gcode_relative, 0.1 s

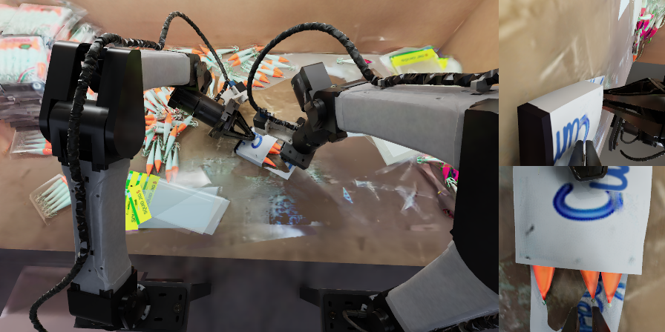R 327 -68 22, 11 29 -95, 91 -42 -3, 12. L 371 22 36, -27 -84 -47, -14 -45 88, 4. Camera 56 -1 549, 42 4 -91, 4 -100 -2

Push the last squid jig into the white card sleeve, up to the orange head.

T1 G91 G1 X0.1 Y0.8 Z-0.3 A0.1 B0.1 C-0.1 S11.0
T2 G91 G1 X0.0 Y0.0 Z0.0 A0.0 B0.0 C0.0 S4.4
